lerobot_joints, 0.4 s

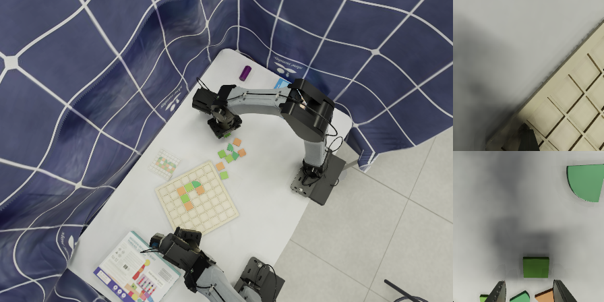R joints 7 109 71 -51 -1 34, 336 -186 36, 1 1 -100, -45 -89 -2, 42. L joints -3 74 23 -12 5 -25, 259 200 20, 45 -12 -88, 28 -92 27, 0. Camera 158 94 974, 14 -22 -97, -85 -53 0
{"right_j1.pos": 7.1, "right_j2.pos": 109.3, "right_j3.pos": 71.1, "right_j4.pos": -51.3, "right_j5.pos": -0.6, "right_j6.pos": 33.9, "right_grip.pos": 45, "left_j1.pos": -3.1, "left_j2.pos": 74.1, "left_j3.pos": 23.3, "left_j4.pos": -11.7, "left_j5.pos": 5.3, "left_j6.pos": -24.5, "left_grip.pos": 0}

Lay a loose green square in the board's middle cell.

{"right_j1.pos": 6.9, "right_j2.pos": 109.3, "right_j3.pos": 68.9, "right_j4.pos": -50.3, "right_j5.pos": -0.2, "right_j6.pos": 33.6, "right_grip.pos": 46, "left_j1.pos": -2.8, "left_j2.pos": 74.8, "left_j3.pos": 22.2, "left_j4.pos": -11.7, "left_j5.pos": 5.3, "left_j6.pos": -24.5, "left_grip.pos": 0}
